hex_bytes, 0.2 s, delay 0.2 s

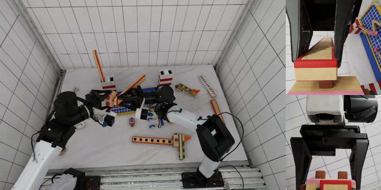R -93 593 365, -95 -20 -24, 11 -93 34, 31. L -143 603 374, 67 34 66, -11 93 -36, 74. Camera 933, 0 83 55, 100 0 0

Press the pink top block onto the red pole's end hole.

800800800800800800FFF800800800800800800A4B
